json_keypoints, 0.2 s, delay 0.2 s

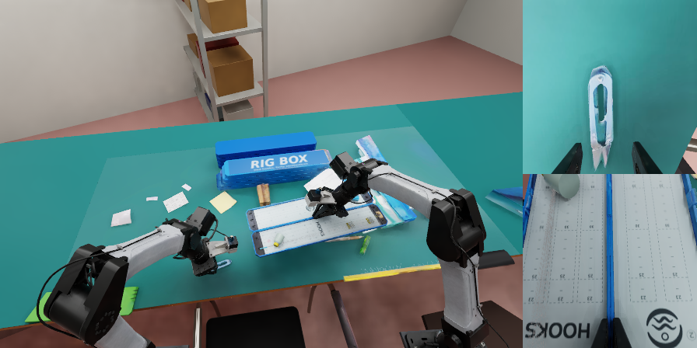R 372 -110 112, -14 63 -76, 98 19 -2, 6. L 254 246 33, 1 -18 -98, -95 -31 5, 42. Camera -66 78 848, 65 -1 -76, -5 -100 -3
{"right": {"points": [389.3, -185.6, 203.3, 359.6, -112.3, 112.2, 385.1, -107.2, 111.7]}, "left": {"points": [253.3, 267.9, 150.5, 224.8, 236.5, 34.0, 284.1, 255.5, 31.1]}}

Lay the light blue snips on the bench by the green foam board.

{"right": {"points": [389.3, -185.6, 203.3, 362.7, -111.6, 112.1, 382.3, -107.7, 111.7]}, "left": {"points": [251.2, 265.9, 158.9, 227.7, 233.7, 41.6, 286.5, 254.1, 40.7]}}
